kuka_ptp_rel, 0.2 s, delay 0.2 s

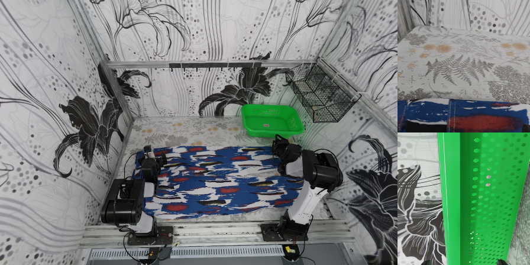R joints -14 113 38 63 -10 88, 468 -392 91, 98 -6 -19, -19 2 -98, 51. L joints 0 90 18 53 -8 -6, 378 333 99, 95 15 -29, 16 -99 3, 91. Camera -109 88 879, 63 -1 -78, -2 -100 0

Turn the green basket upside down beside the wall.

R: PTP_REL {A1 -0.02, A2 -0.03, A3 0.05, A4 -0.15, A5 0.02, A6 0.01}
R: GRIP(50.1)
